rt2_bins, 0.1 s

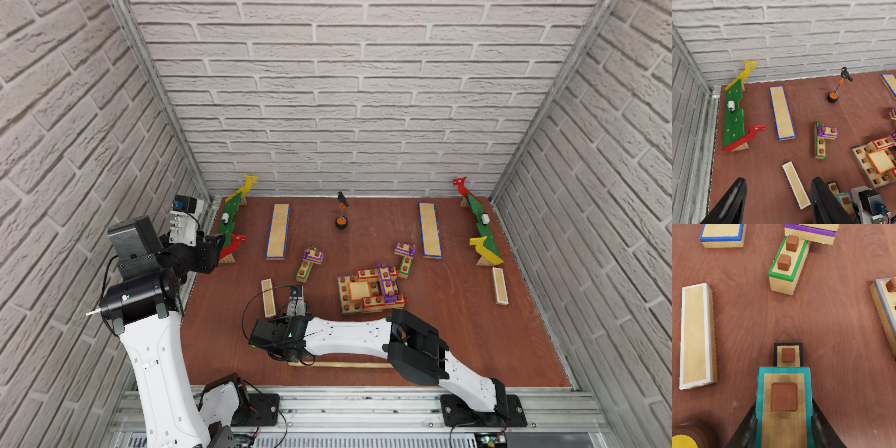R 226 168 61, 71 4 -71, 3 -100 -3, 31. L 271 335 375, 85 -15 -51, -18 -98 0, 44. Camera -118 65 903, 63 0 -78, 0 -100 0

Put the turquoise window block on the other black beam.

0 128 128 128 128 128 128 255 128 128 128 128 128 128 134
